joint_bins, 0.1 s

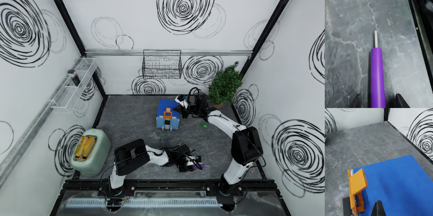R joints 19 102 77 -10 -41 -25, 423 -34 211, 36 82 -44, 91 -41 0, 0. L joints -69 112 53 11 17 17, 126 -144 19, -2 -70 -72, -100 2 0, 40. Camera -126 52 888, 64 0 -77, 0 -100 1

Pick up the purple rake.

128 128 128 128 128 128 0 128 128 128 128 128 128 95
